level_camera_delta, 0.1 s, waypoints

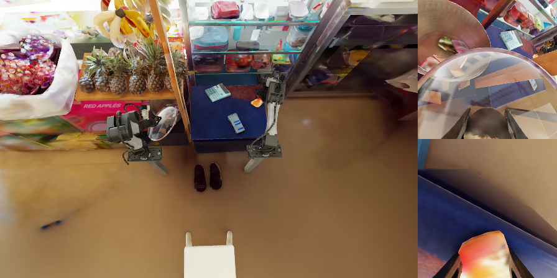R 418 1425 834, -1 100 -1, 55 0 -83, 51. L -335 1215 572, 55 57 61, 79 -59 -16, 40. Camera 1498, 0 94 33, 100 0 0

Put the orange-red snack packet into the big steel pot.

R489455494499500499495 L501499500499500499460
